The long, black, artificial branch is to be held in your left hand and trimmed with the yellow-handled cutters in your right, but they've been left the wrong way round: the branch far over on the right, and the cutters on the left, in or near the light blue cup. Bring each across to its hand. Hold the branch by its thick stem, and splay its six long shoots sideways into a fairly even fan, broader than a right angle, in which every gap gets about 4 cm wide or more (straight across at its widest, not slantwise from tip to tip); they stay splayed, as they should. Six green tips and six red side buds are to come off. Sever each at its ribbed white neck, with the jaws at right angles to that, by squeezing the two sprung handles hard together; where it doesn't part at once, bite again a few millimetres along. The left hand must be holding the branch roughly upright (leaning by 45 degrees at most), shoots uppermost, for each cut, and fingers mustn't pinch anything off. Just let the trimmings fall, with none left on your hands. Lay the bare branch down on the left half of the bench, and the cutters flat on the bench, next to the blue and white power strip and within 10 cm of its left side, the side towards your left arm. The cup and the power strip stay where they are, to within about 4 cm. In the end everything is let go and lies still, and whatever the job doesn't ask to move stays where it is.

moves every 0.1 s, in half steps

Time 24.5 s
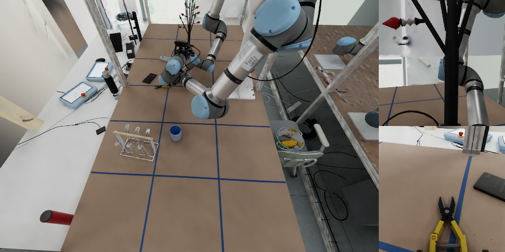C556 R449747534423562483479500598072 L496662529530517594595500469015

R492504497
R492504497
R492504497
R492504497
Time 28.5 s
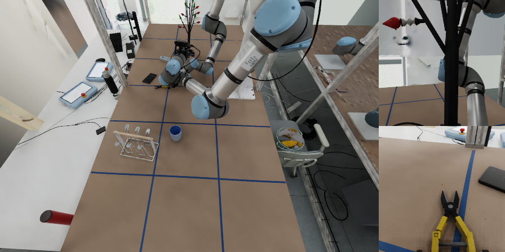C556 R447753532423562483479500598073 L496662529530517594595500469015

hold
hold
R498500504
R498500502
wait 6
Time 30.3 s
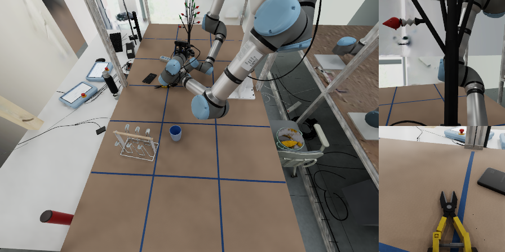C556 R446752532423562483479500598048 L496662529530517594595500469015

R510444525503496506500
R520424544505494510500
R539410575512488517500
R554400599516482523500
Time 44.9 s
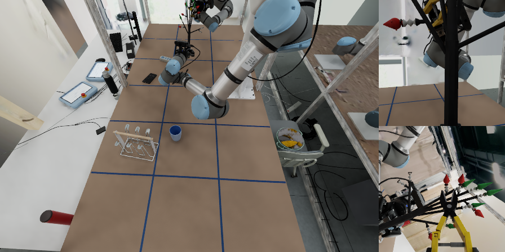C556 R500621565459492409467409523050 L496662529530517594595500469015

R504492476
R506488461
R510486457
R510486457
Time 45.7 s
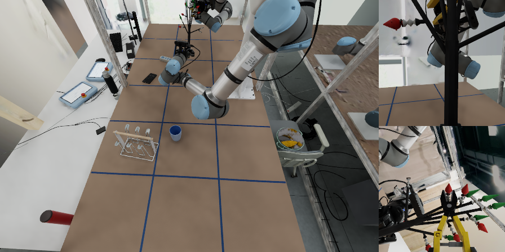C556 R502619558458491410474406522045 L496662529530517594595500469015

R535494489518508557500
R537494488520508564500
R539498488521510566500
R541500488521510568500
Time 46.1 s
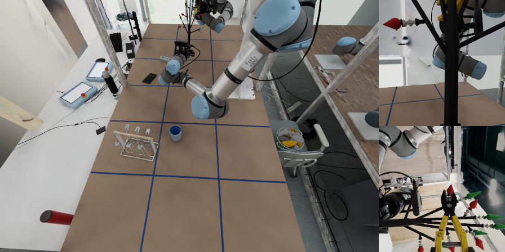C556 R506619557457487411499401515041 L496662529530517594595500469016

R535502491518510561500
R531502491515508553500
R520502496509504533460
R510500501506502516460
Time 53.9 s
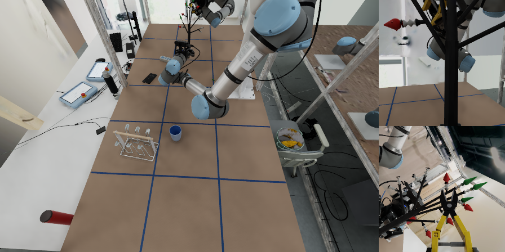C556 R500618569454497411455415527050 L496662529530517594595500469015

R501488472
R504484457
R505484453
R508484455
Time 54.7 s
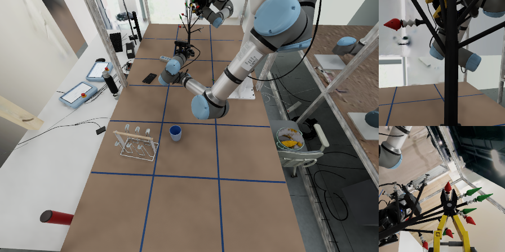C556 R501615562453496412460412526045 L496662529530517594595500469015

R525492492514506543500
R525494493512506539500
R516496496508504525460
R508498501503500510460
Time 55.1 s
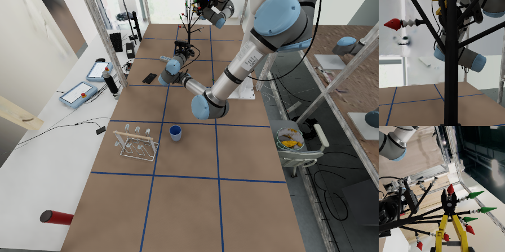C556 R504614561452492413476405522041 L496662529530517594595500469015

R504500502500500502460
R502500502500498498460
R500500502500500498469
R500500502500500498470
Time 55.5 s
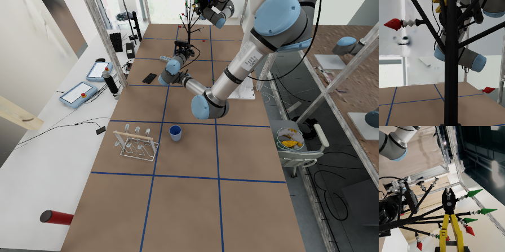C556 R504614561452492413476405521031 L496662529530517594595500469015

R500500500500500500470
hold
R500500502500500500514
R500500502500500500514
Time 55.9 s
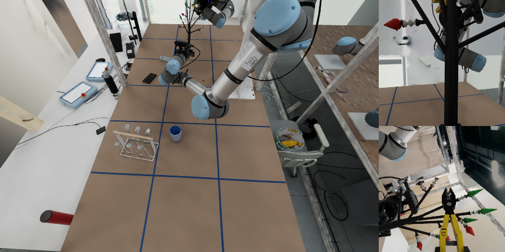C556 R504614562452492413476405521031 L496662529530517594595500469015

R500500502500500500520
R500500500500500500519
R499502512500500500518
R498504522500500500505
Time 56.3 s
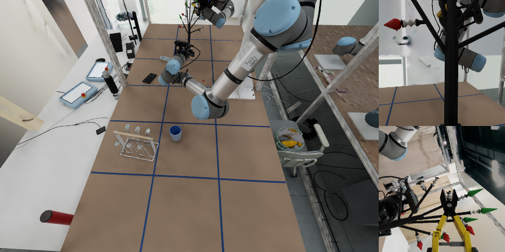C556 R504614562452493413476405521050 L496662529530517594595500469015

R498510540497500490500
R497516553496500482500
R507518548494500458500
R516516539492500438500
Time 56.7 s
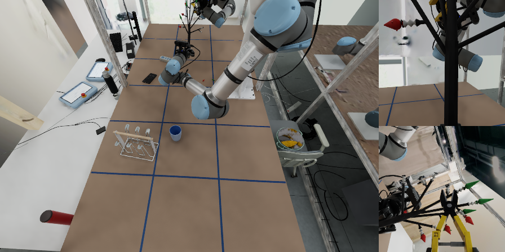C556 R504616567452495413468408523050 L496662529530517594595500469015

R525510526488502421500
R530506515487502411500
R533502507487502405500
R536498502486502401500
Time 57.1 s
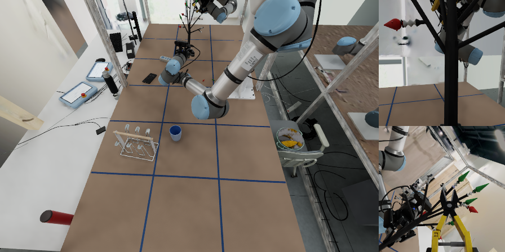C556 R507617570452508413439426527050 L496662529530517594595500469015

R536492497486502399500
R537488492486502399500
R533486489487502411500
R527486487489502425500
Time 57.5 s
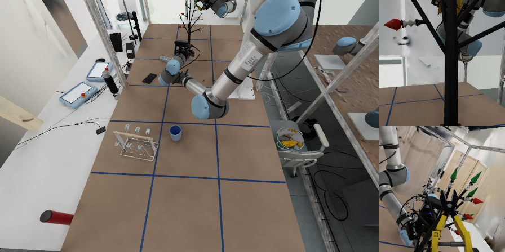C556 R511616569458522412415458531050 L496662529530517594595500469015

R519488490493502448500
R511492493495502468500
R508494495498500482500
R504496498499500492500
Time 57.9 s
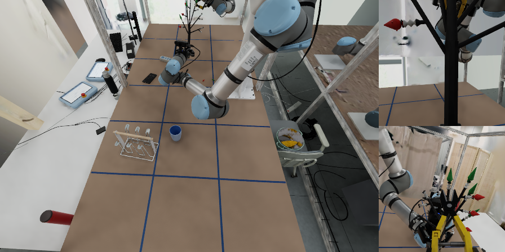C556 R513615568461527412409474532050 L496662529530517594595500469015

hold
hold
hold
hold
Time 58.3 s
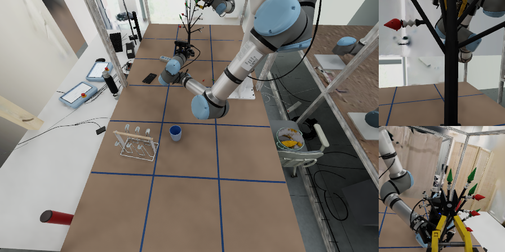C556 R513615568462527412409475532050 L496662529530517594595500469016

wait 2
R495498494500500498500
R493494491497500494500
R488490475497500492500
R484488463497498490500
R484486459497500492500
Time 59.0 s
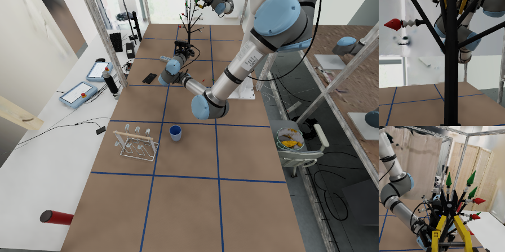C556 R512613565463527411408478532050 L496662529530517594595500469016

R486486459
R491492473500500496460
R494498484500500498460
R497502492500500498460
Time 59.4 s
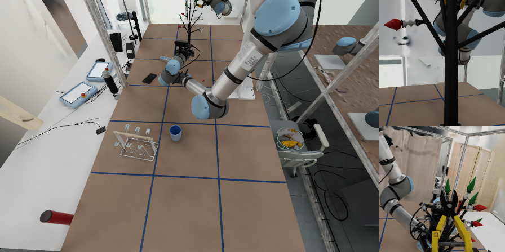C556 R511611562463527411408479532045 L496662529530517594595500469016

R498504496
R500504498500500500461
R500504498500500500470
R500504498502500500470
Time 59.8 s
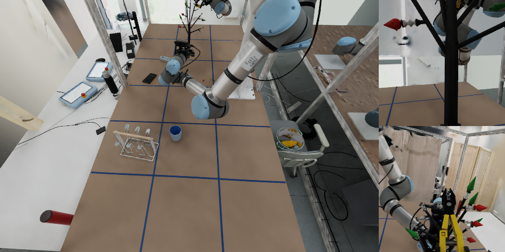C556 R511611562463527411408479532031 L496662529530517594595500469016

R500504500502500500470
R500504500
hold
hold
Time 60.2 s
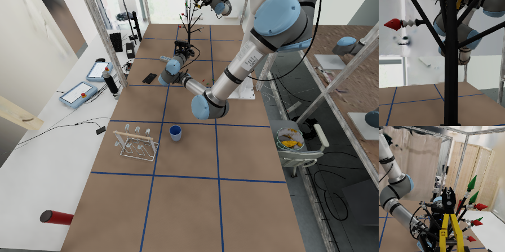C556 R511612562463528411408479532031 L496662529530517594595500469016

R500500502500500500514
R502500502500500500514
R500498502498500500520
R500498500498500500520
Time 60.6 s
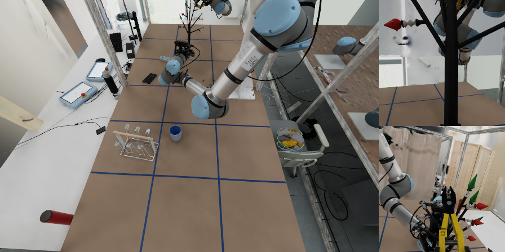C556 R511612562463528411408479532039 L496662529530517594595500469016

R503502510498500500518
R504508522500500500505
R507520535497498492500
R508528545496496484500
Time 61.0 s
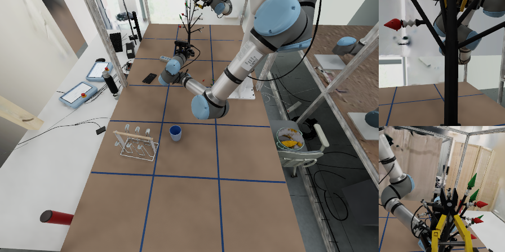C556 R512613564464527411407480532051 L496662529530517594595500469016

R501536536492492461500
R494544525486488443500
R487546511483484425500
R484546502482482415500
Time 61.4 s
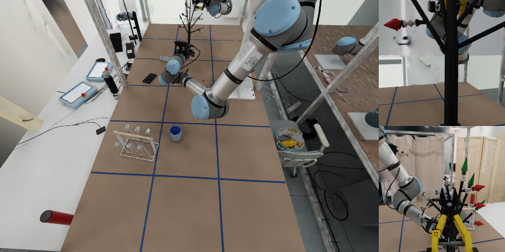C556 R512618567474529408404502528050 L496662529530517594595500469016

R480546498481480409500
R480544496481478405500
R478542496481478405500
R476542496481478405500
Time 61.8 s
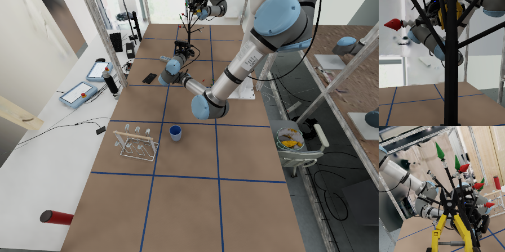C556 R510623566494527404410541517050 L496662529530517594595500469016

R474540497481478405500
R474538497481478405500
R472538497481478403500
R472536497481478403500
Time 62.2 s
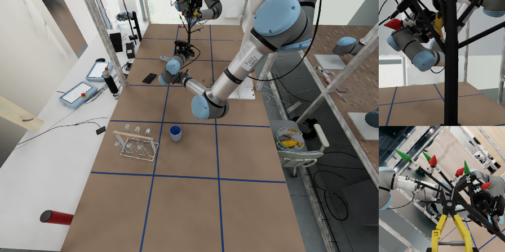C556 R507628565512517402433574505050 L496662529530517594595500469016

R470536497479478404500
R470536497479478404500
R467534495479478404500
R468534497479478404500
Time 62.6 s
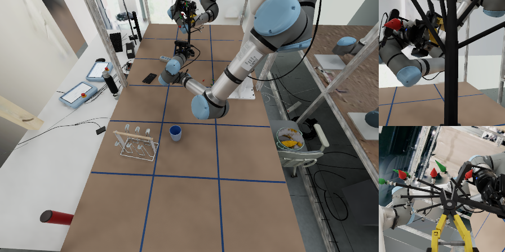C556 R503632565524500403467594492050 L496662529530517594595500469016

R470528497482480417500
R474524497483482429500
R482516498489488451500
R488510497493492469500
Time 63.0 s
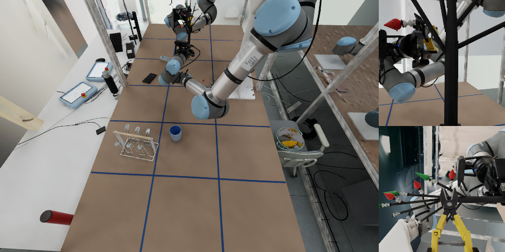C556 R500635565529486405498599484050 L496662529530517594595500469016

R494506499496496482500
R496504498497498492500
hold
hold
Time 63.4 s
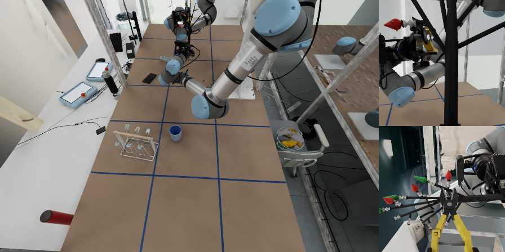C556 R500636565529483406503598483050 L496662529530517594595500469016

hold
hold
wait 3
R497496494
R495494490
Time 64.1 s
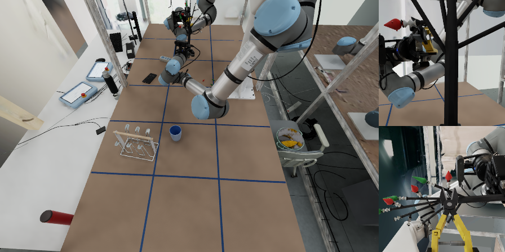C556 R499636565529482406503598483050 L496662529530517594595500469016

R490492475
R484492463
R482492460
R482494458
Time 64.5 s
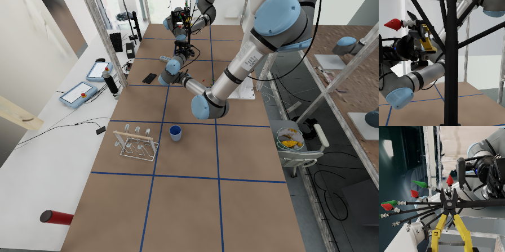C556 R498635561529482406503598483050 L496662529530517594595500469016

R485498471497500492493
R488502483495498486493
R489506493489496473493
R488512499486494461490
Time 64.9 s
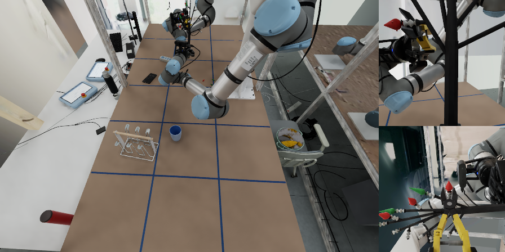C556 R496635558529479407509598481045 L496662529530517594595500469016

R488514501483492451500
R486518501483490445500
R486520501482490441500
R486522501480490440500
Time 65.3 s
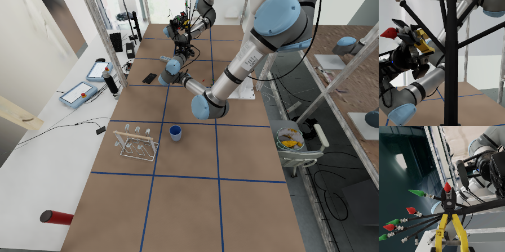C556 R495637558526466409530592474041 L496662529530517594595500469016

R488522501480490440500
R490522501480490440500
R492520501483492449500
R494518501486492457500
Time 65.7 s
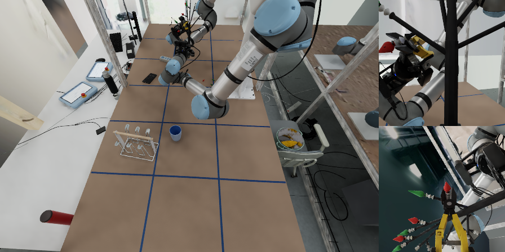C556 R493639558520455413550581469041 L496662529530517594595500469016

R496512502492496475460
R501508506497498488460
R501504506500500496460
R501502506
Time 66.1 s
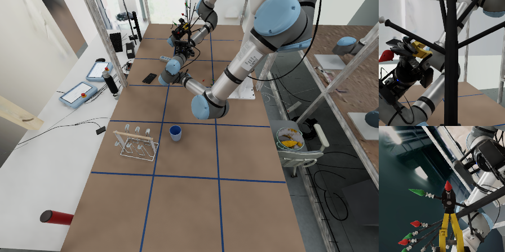C556 R493640558517450415558575468031 L496662529530517594595500469015

R502502504502500500469
R502500504502500500469
R502500502500500502469
hold
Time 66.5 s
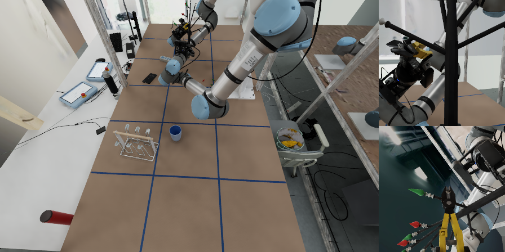C556 R493640558517450415558575468031 L496662529530517594595500469015

R500500504500500502514
R500500504500500500514
R498500504500500500519
R498498500500500500519
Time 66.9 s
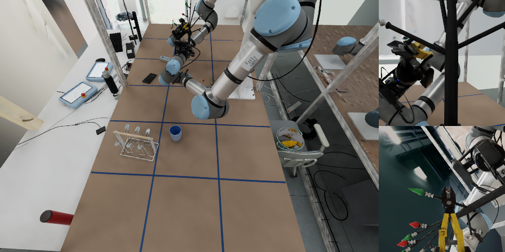C556 R493640559517451415558575468039 L496662529530517594595500469015

R503500512500500500518
R508500523500500500505
R514502537503500510500
R515502549506502518500
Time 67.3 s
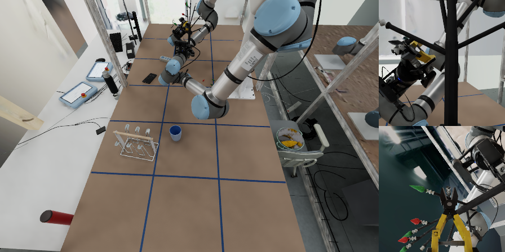C556 R494640561518451415557576469050 L496662529530517594595500469015

R508498541512504541500
R499496532518506563500
R490494523524508578500
R483490514527508590500
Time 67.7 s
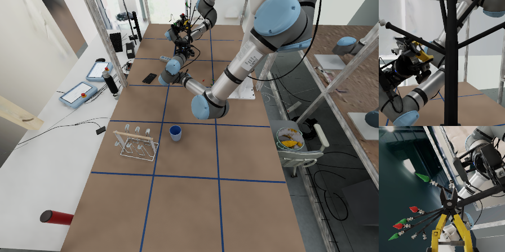C556 R495640566526462411538589473050 L496662529530517594595500469015

R479488510529510596500
R477488506530510598500
R475486507530510600500
R473486507532510599500
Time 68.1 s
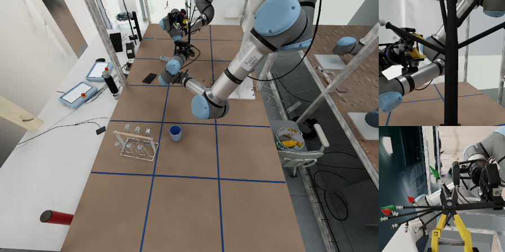C556 R492639567532486406498599484050 L496662529530517594595500469015

R475486507526508586500
R478488506523506574500
R484490504517504551500
R490492501509502531500
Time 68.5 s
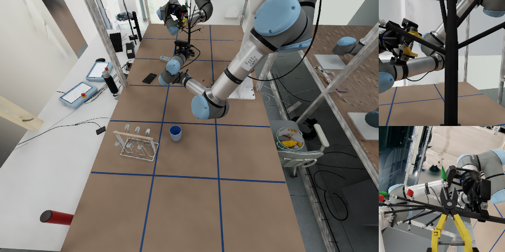C556 R490638568531506405466594495050 L496662529530517594595500469016

R494494499506502518500
R496496498503500508500
R498496498
hold
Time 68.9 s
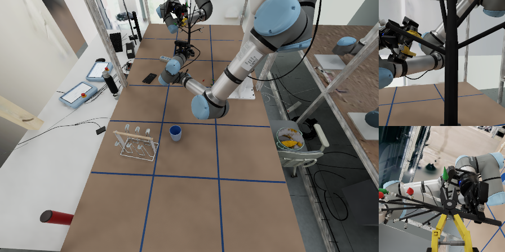C556 R489638568530509405461592497050 L496662529530517594595500469016

R500496496
hold
hold
hold
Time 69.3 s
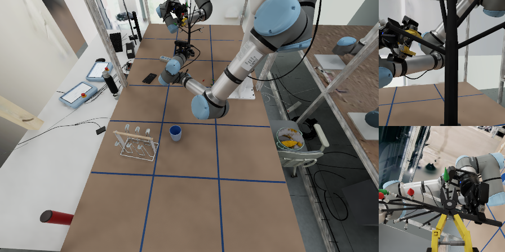C556 R489637568530510405461592497050 L496662529530517594595500469016

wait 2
R500498496500502502500
R499494490501502506500
R496492476503502508500
R495492464503502510500
R492492461503502508500
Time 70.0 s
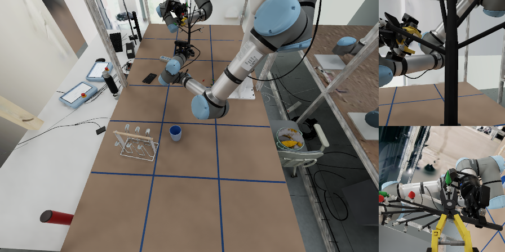C556 R489636566529511405459591498050 L496662529530517594595500469015

R492492459
R495496472500500504460
R498500484500500502460
R499502494500500500460
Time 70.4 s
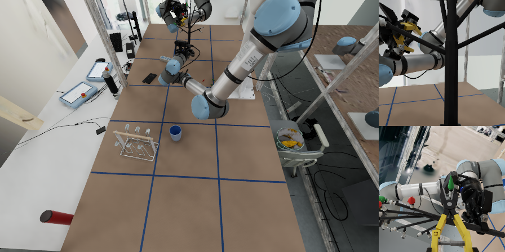C556 R488635562528512405457590498045 L496662529530517594595500469015

R500504498
R500504500500500500461
R500504500500500500470
R500504500500500500470
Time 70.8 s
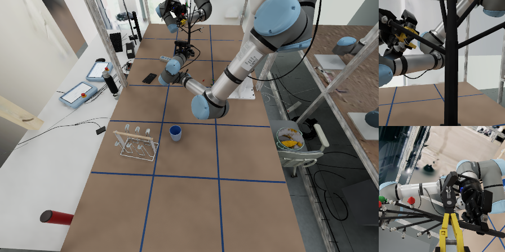C556 R488635562528512405457590498030 L496662529530517594595500469015

R500504500500500500470
R500504500
hold
hold
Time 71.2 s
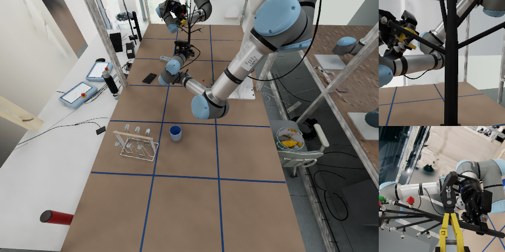C556 R488635562528512405457590498030 L496662529530517594595500469015

R502502502500500500514
R502502502500500500514
R502500502500500500520
R500500500500500500520
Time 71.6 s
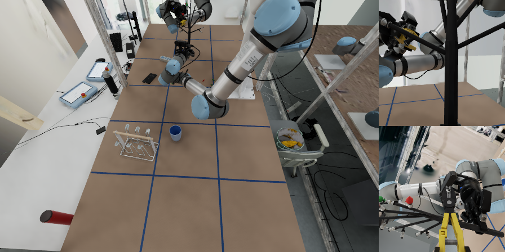C556 R488636562528512405457590498032 L496662529530517594595500469015

R505500510500500500518
R508502521500500500505
R526498538498504496500
R539494550495508494500
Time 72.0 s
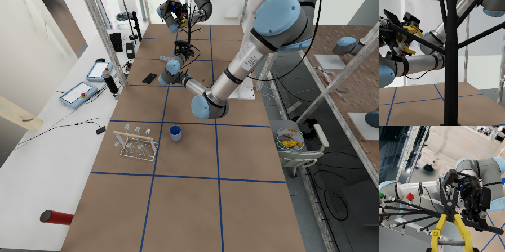C556 R490636564528511405457590498051 L496662529530517594595500469015

R565474544489518487500
R585458530484526479500
R601440508477534472500
R612430491475538468500
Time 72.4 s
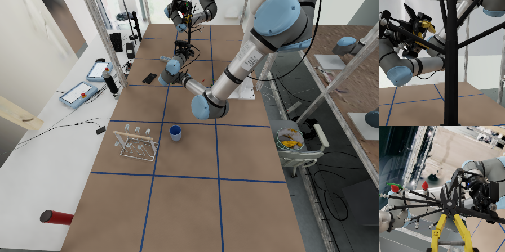C556 R499632568520503402464593496050 L496662529530517594595500469015

R599432480477536470500
R584438478479532474500
R557454482486522481500
R533470489491514489500
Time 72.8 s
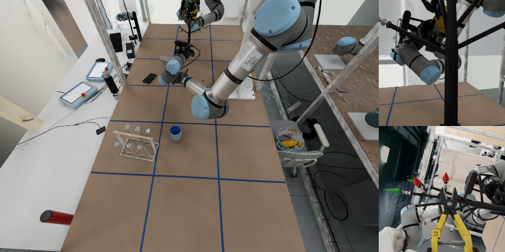C556 R510625566506493400474596492050 L496662529530517594595500469015

R517484492495508494500
R508492495
R502496498
hold
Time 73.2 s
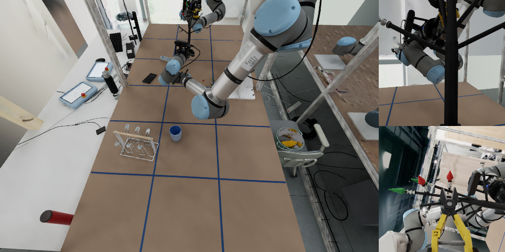C556 R511623565504492400475596491050 L496662529530517594595500469015

hold
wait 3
R496498496
R493496491
R484494477
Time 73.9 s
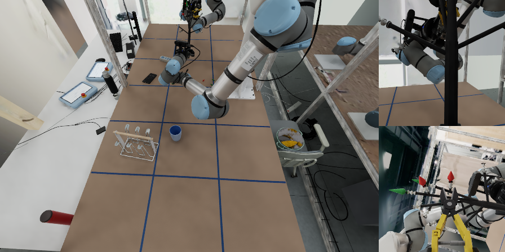C556 R511623564504491400475596491050 L496662529530517594595500469015

R475494468
R472494465
R473494466
R476496476497498492493
